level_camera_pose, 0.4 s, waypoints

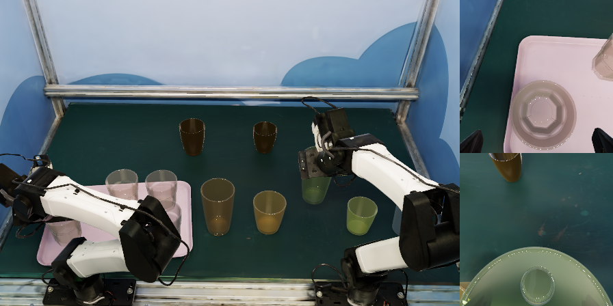R 221 800 893, -10 75 65, 99 0 15, 81. L -413 822 771, -13 73 67, 99 2 17, 97. Camera 963, 0 65 76, 100 0 0
R555700473490575565599500515081 L397706443487573567599502517097

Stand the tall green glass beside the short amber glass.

R554702458488573568599501516074 L398706442490575566599498516098
